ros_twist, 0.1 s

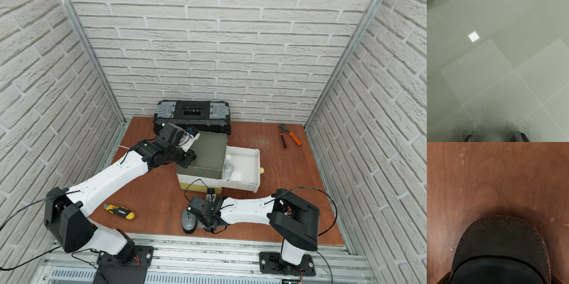R 149 -7 17, 26 11 -96, 12 -99 -9, 60. L 335 81 223, 54 -39 -75, -58 -82 0, 31. Camera -123 -25 859, 64 2 -77, 4 -100 1

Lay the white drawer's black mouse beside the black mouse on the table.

right_twist: {linear: {x: 0.001, y: -0.013, z: -0.010}, angular: {x: -0.06, y: 0.03, z: -0.01}}
right_gripper: {position: 0.074}
left_twist: {linear: {x: 0.000, y: 0.000, z: -0.004}, angular: {x: 0.00, y: 0.00, z: 0.00}}
left_gripper: {position: 0.030}
